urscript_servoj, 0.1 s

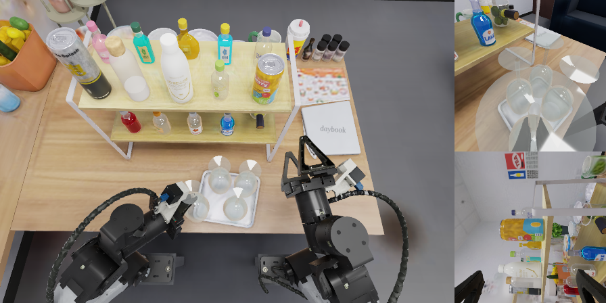R joints 23 24 36 -7 11 90, 240 -164 367, 98 20 8, 7 3 -100, 93. L joints -36 23 27 -28 12 2, 169 63 215, 59 -70 -41, -75 -66 5, 8. Camera 46 -16 828, 38 -1 -93, 1 -100 2
servoj([0.4048, 0.4275, 0.6238, -0.1177, 0.1953, 1.5740]) # right
rq_move(0) # right
servoj([-0.6356, 0.4089, 0.4763, -0.4958, 0.2072, 0.0413]) # left
rq_move(234) # left

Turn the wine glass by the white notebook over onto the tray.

servoj([0.3979, 0.4374, 0.6128, -0.1780, 0.1887, 1.5746]) # right
servoj([-0.6289, 0.4208, 0.4102, -0.3441, 0.2752, 0.1030]) # left
rq_move(255) # left
